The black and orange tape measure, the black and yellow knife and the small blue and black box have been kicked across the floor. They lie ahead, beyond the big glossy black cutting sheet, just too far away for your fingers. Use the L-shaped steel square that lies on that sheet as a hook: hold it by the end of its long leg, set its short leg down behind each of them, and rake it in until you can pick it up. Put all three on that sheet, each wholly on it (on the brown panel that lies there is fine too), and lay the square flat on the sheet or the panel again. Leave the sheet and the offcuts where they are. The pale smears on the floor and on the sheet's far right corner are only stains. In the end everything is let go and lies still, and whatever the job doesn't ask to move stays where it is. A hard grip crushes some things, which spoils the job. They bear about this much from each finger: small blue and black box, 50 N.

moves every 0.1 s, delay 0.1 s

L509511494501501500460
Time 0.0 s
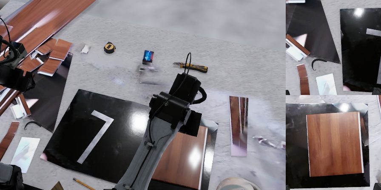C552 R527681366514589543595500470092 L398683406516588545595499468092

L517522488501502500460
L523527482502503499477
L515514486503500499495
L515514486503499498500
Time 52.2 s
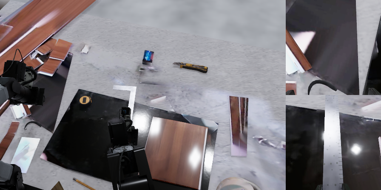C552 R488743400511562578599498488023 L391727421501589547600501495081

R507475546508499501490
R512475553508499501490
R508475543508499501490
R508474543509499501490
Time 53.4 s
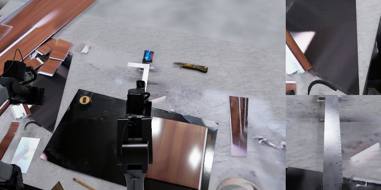C552 R502742433513558580599499485023 L391727421501589547600501495082

R512475544507499500490
R515474551508500500490
R512475540508500500490
R511475540508500500490
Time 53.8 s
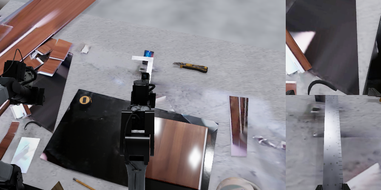C552 R507742444514557581599499484023 L391727421501589547600501495082

R512475543507500500490
R516474550507500500490
R513474540507500500490
R513475540508500500490
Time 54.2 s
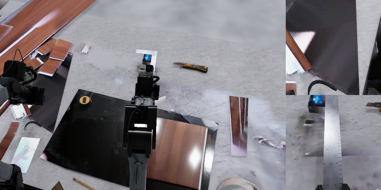C552 R512742454514557581599499483023 L391727421501589547600501495082

R511477543508499500490
R512479545507499500490
R510480537507500500490
R507481531507500500490
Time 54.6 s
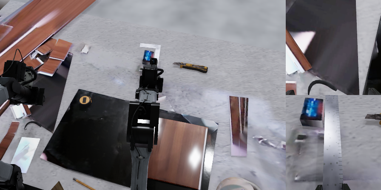C552 R516743465515556581599499483023 L391727421501589547600501495082

R503482528506499500490
R502483526506499500490
R502483523506499500490
R502482520506500500490
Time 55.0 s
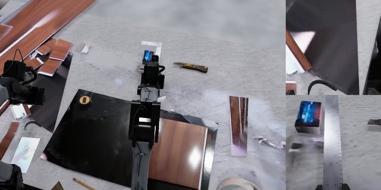C552 R517745470514556581599499483023 L391727421501589547600501495082

R502480519506500500490
R502479518506500500490
R502479518506500500490
R502480518506500500490
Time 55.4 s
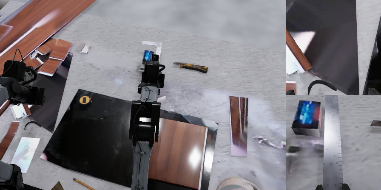C552 R517747473514557581599499483023 L391727421501589547600501495082

R502479516506500500490
R502478513506500500490
R501476511506500500490
R501475510506500500490
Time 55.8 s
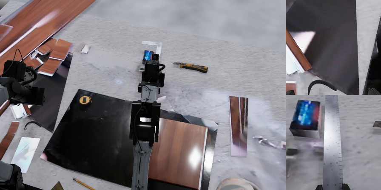C552 R517748475514557581599499483023 L391727421501589547600501495082

R501475510506500500490
R501476510506500500490
R501475510506500500490
R501475510506500500490
R501475510506500500490
R501475510506500500490
R501475511506500500490
R501478509506500500490
R500483507504500500490
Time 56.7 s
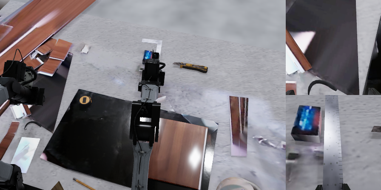C552 R517745476514555582599499483023 L391727421501589547600501495082

R500485506504500500490
R501485506504500500490
R501485506504500500490
R501485506504500500490
R501485506504500500490
R500485506504500500490
R500487505504500500490
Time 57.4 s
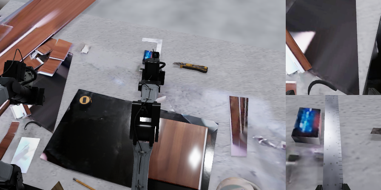C552 R518744476514554583599499483023 L391727421501589547600501495082

R500491503
R500492503
R500493502
R500493502
